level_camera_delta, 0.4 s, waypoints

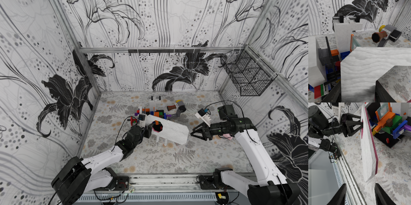R 210 635 324, -82 56 14, 47 51 72, 47. L -41 725 430, 44 33 84, 90 -14 -42, 46. Camera 895, 0 77 64, 100 1 0

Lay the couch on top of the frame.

R499500500500499500499 L507473502508502492455
